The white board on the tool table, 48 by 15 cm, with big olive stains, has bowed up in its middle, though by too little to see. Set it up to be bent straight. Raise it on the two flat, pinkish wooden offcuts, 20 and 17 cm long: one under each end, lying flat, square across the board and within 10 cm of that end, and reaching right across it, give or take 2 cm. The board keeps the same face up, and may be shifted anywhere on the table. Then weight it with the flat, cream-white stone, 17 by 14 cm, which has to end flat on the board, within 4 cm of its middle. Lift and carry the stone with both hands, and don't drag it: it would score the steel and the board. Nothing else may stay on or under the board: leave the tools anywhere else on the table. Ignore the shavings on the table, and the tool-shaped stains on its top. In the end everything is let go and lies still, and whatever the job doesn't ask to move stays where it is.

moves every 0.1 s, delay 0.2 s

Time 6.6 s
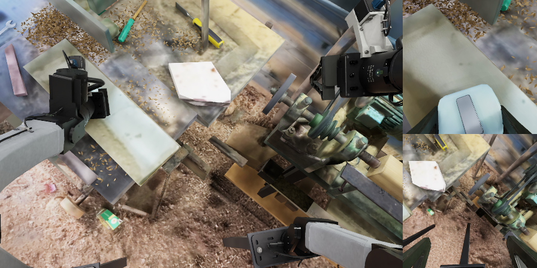C569 R569608319492589545599502515092 L439673340492573568599502511066

L476473538506499499490
L471477542505500500490
L469479543505500500490
L470478544506501500490
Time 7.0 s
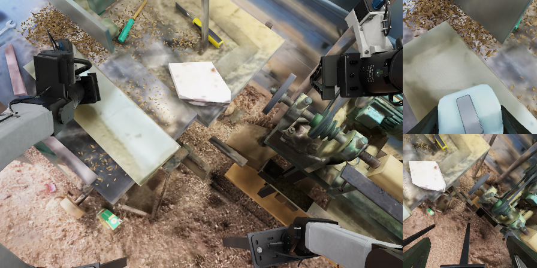C569 R569608319492589545599502515092 L433668348489572568599500515066

L472477544506501500490
L471478543506502500490
L471478543506502500490
L470479543506502500490
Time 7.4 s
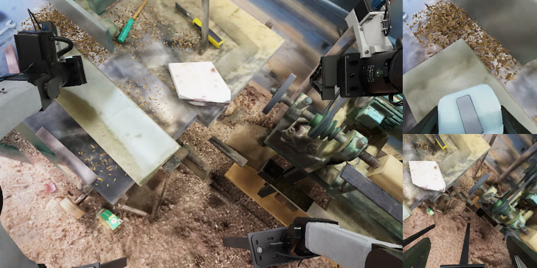C569 R569608319492589545599502515092 L423668359488573568598500517066

L470480543506501501490
L469480543506501501490
L470480542506501501490
L469481542507501501490
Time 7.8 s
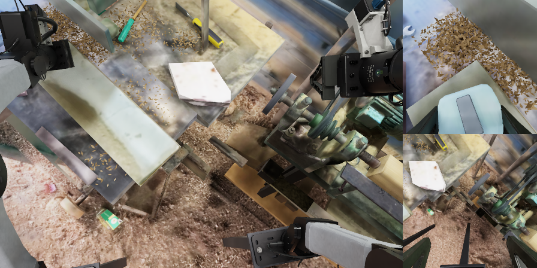C569 R569608319492589545599502515092 L413668370487573567598500519066

L468483542507501501490
L468484541506501501490
L470491537506501501490
L474494533507501502490
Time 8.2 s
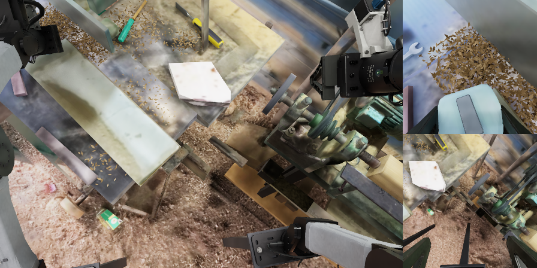C569 R569608319492589545599502515092 L404669381486573567598500520066

L479496528507501502490
L486491520506501502490
L491491514506502501490
L493489511506502501490
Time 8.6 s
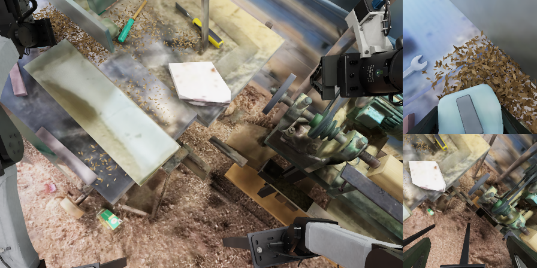C569 R569608319492589545599502515092 L397675389485572567598501522066

L493489510507502501490
L493490510507501501490
L493492507505501501490
L494498504503501501490
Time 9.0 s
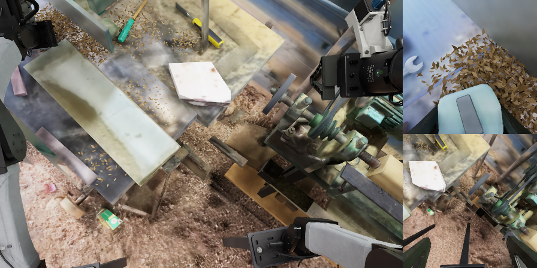C569 R569608319492589545599502515092 L396677391485571568598501521066

L494501504503501500490
L494503504
L495504503
L494503502
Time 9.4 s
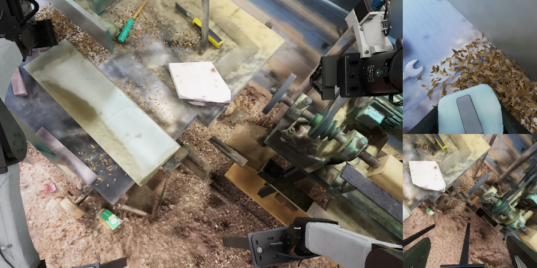C569 R569608319492589545599502515092 L396677392485570570598501521066

L495503501
L495502501
L495502500
L495502500
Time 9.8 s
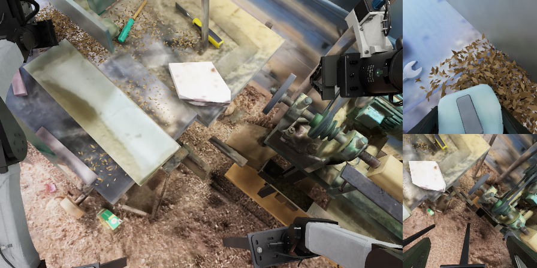C569 R569608319492589545599502515092 L396677392484569571598500521066

L495502500
L495502500
L496502500
L497502500
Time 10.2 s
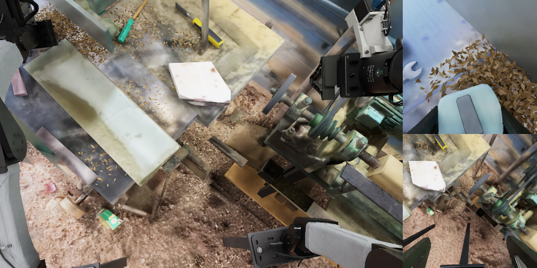C569 R569608319492589545599502515092 L396678392485569571598500521066

L498502500
hold
hold
R491509497500502504460 L499501500499500501527
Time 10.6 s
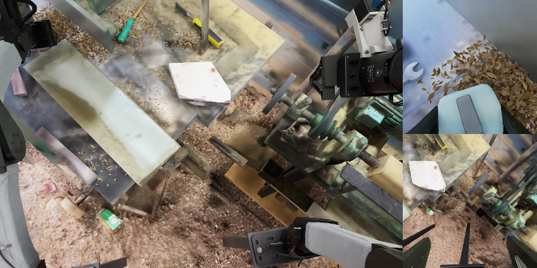C569 R569608319492589545599502515092 L395678393486568572598500520066

R481518494501504508460 L499502500499500501527
R472524489502506513481 L499498500500500501521
R468522485503508516500 L500491501
R467519485503509517500 L501485501
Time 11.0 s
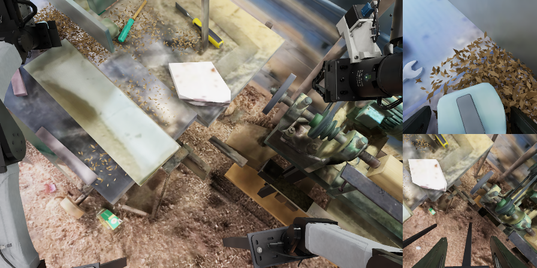C569 R567614318490589544599505514053 L395679392486569571598500520091

R466520486503510519500 L501479501
R466523486502511519500 L501474501
R468522486501510519500 L501468503
R468522486500511519500 L500460504503499501500
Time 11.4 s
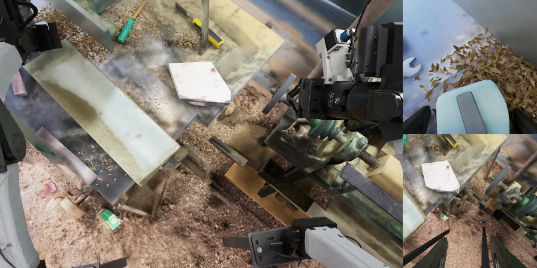C569 R557622315481585549598518507052 L395680391486570570598500520091

R468522486500511520500 L500454506505499501500
R470521486500511519500 L500452507506499501500
R471522486500511519500 L500451502505499501464
R471523487500512519500 L499449498505499500464
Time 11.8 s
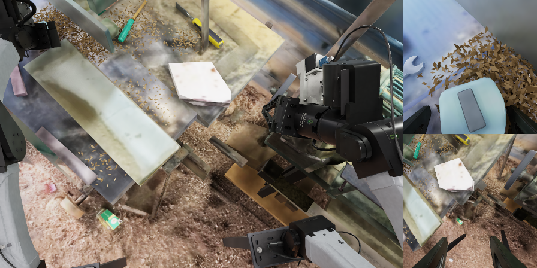C569 R546631311471580553594534501052 L395678391486572568598500520091

R475523488499512517500 L499447496506498500483
R477524489499513516500 L497444490506497499492
R476524490500514516500 L496441484506496499492
R480523491499514515500 L495439485507496499492
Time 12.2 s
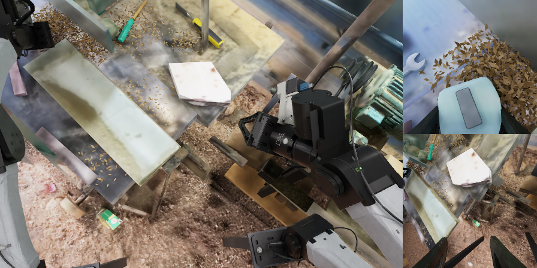C569 R535640306460573556586551496052 L395678389487575565598500520064

R481524492499515516500 L495439483508495499490
R480524493500516516500 L495441480508495499490
R483523493499514515500 L497446479507496499490
R484524494499515515500 L496449478507496499490
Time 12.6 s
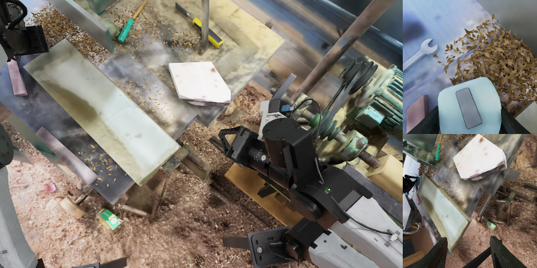C569 R525648303452564560576564491052 L393675381487577562597499522064

R482526495499516515500 L496452476507495499490
R484526494498515513500 L498454478507496500490
R486529494498516513500 L498455478507495500490
R485528495499516514500 L498457476506495500490
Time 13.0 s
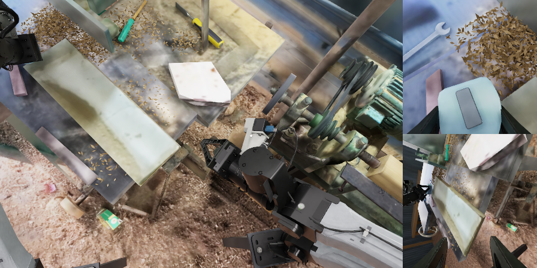C569 R515655299446554565562577487052 L392673371486579559597498526064

R488526496499515512500 L498458478506495500490
R489529495499516512500 L497462478505494501490
R486528495500516514500 L497466477505494501490
R490528496500514511500 L497469479505494502490
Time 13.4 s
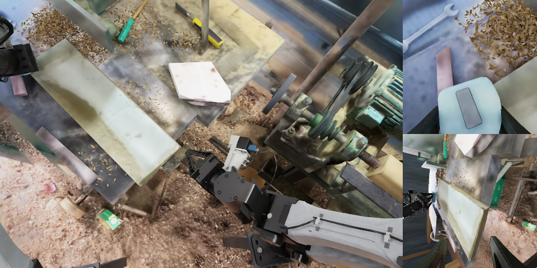C569 R506664296444546569548586482052 L392672361485581556596498528064

R494527497499514509500 L496470483505494502490
R494521498501513509500 L496471487505494502490
R492517498501512510500 L496472488504494502490
R490511501501511510500 L496473490504495502490
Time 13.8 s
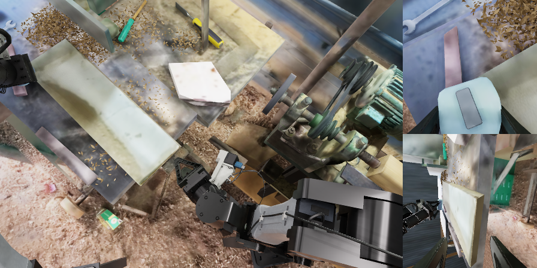C569 R500673292445539574534591478052 L392673354484583553595498531064

R491505502501509509500 L497473493505495502490
R492503502502508508500 L497475493505495502490
R492502502502507507500 L497476494504496502490
R492503501502506505500 L497477495504496502490
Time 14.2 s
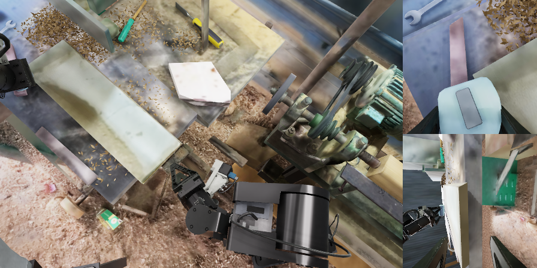C569 R497678291448534578525594476052 L391673350483584552594499534064

R493502501502506505500 L497478494504496502490
R493501501501505506500 L497480493503496502490
R493502500501505506500 L498482493503496502490
R494501501501504505500 L498482494503496502490
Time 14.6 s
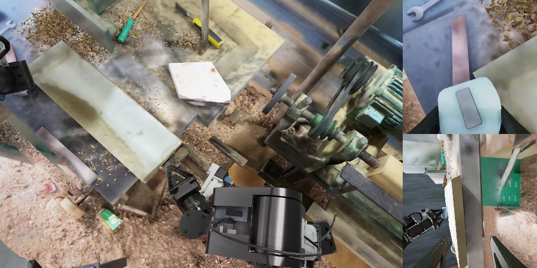C569 R495680290449532580521595476052 L391673349482584551594499535064

R496499501501503504500 L498482495503496502490
R498498502501503503500 L498482496503496502490
R498497502501503502500 L498482496503496502490
R498498502501502502500 L498482496503497502490
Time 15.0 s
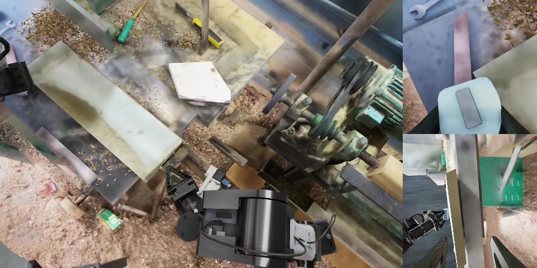C569 R494681290450530581517595475052 L391673348481584551594499535064

R497498501501502502500 L498482496503497502490
R498499501 L499482499503497502490
L499484502503498501490
L500487502
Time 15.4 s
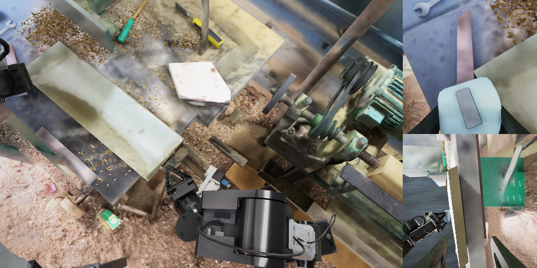C569 R493681291450529582515596476052 L391672347480584551593500537064

L501491502
L501494503
L501496503
L501498502
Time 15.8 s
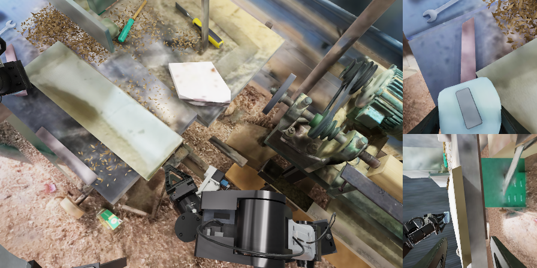C569 R493681291451528583515596476052 L390669347478583552592500539064

L500498502
L500498502
L500497502
L500498502
L500498502
L500498502
L500498502
L500498502
L500498502
L501491514503502501490
L502485526505503501490
L502485538506504501490
L504497542504505501490
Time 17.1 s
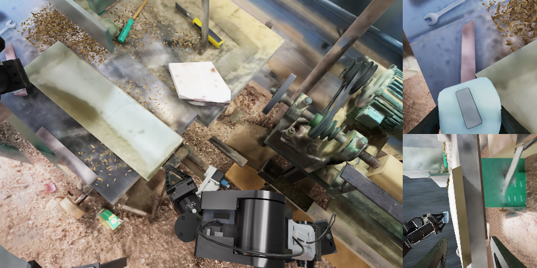C569 R493681291451528583515596476052 L390667348477581554592500539064

L509515539500506499490
L513528537497507499490
L513528540497507499490
L513524540499507500490
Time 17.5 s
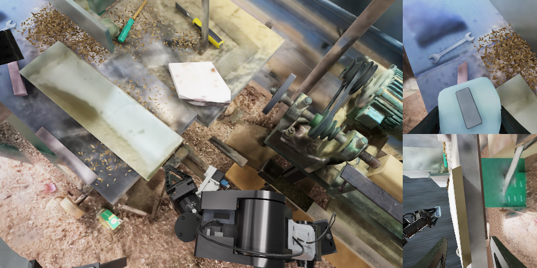C569 R493681291451528583515596476052 L388657362476575562593499537064

L514523541499508500490
L515525542499508500490
L515528540499508500490
L516537535498509501490
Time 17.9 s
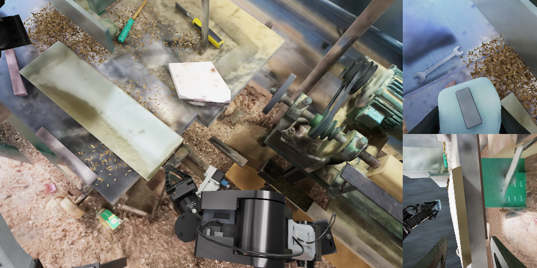C569 R493681291451528583515596476052 L389658375478573565594499533064

L515543529496509501490
L514544523496509501490
L512545513496507500490
L511544506496506500490
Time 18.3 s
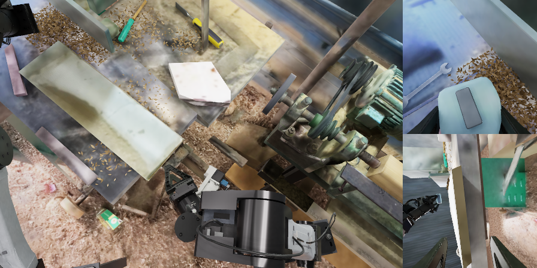C569 R493681291451528583515596476052 L391661387481571568596500528064

L509540504496504500490
L509541501496504499490
L510543500495504499490
L510545498494504499490
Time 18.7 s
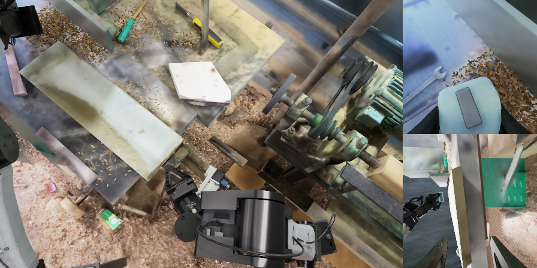C569 R493681291451528583515596476052 L391664390482570569597500525064

L510550496492503498490
L510553496492503498490
L510554496492503498490
L510551496493503498490
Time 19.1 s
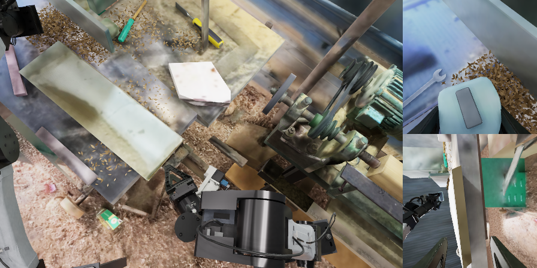C569 R493681291451528583515596476052 L391665391482569570597500525064

L511547495493503498490
L511545495493503498490
L511543495493503498490
L510541495493503498490
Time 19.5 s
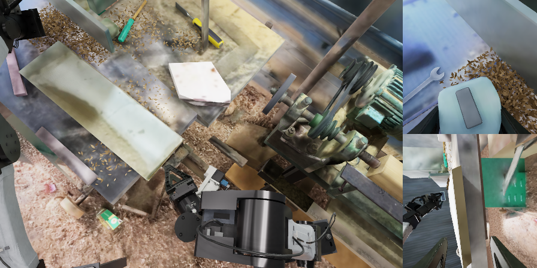C569 R493681291451528583515596476052 L391667391482569570597500525064

L511542495493503498490
L510538495493503499490
L507526496495503499490
L503509499
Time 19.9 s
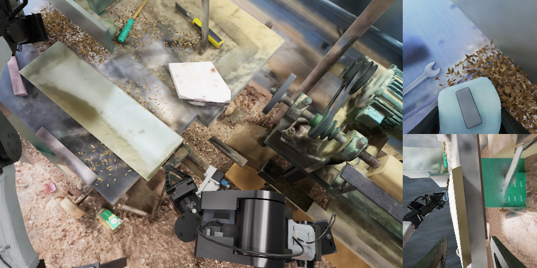C569 R493681291451528583515596476052 L393673390483572568597500524064

hold
hold
hold
L499500500500499500524
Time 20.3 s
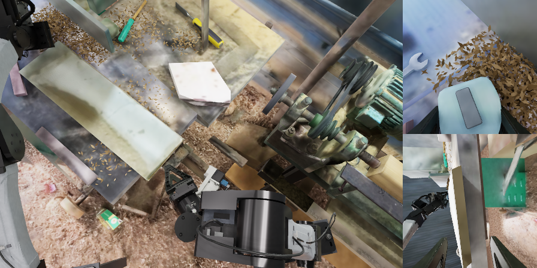C569 R493681291451528583515596476052 L394678389485573566598500522064

L499500500500499500524
L499500500500499500515
hold
hold
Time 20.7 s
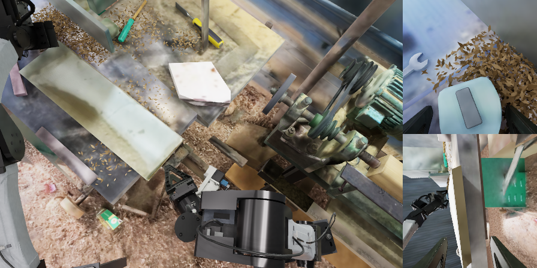C569 R493681291451528582515596476052 L394678389485573566598500522087

hold
L500488496
L501477491
L502465486
L502449483
L500446474503498499500
L498454465503497499500
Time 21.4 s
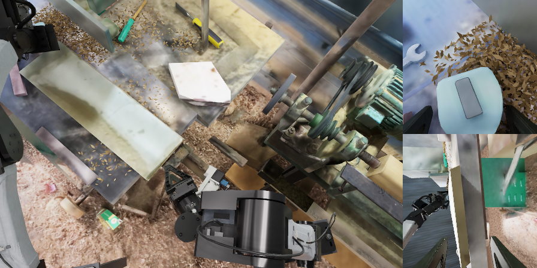C569 R493681291451528582515596476052 L395678386486576563598500522087

L495466460502496498500
L493477458500495497500
L490482456500494497500
L487482455500492498500
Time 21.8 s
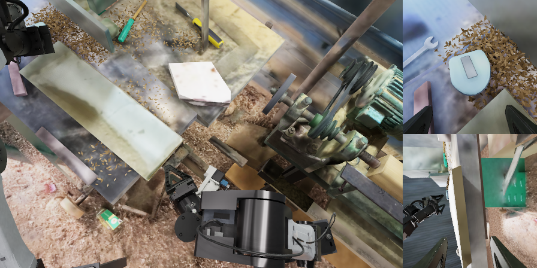C569 R493681291451528582515596476052 L397669375486577562597500522087

L488480469502494499500
L489480471502493499460
L488484470501493500460
L488487466500492500479
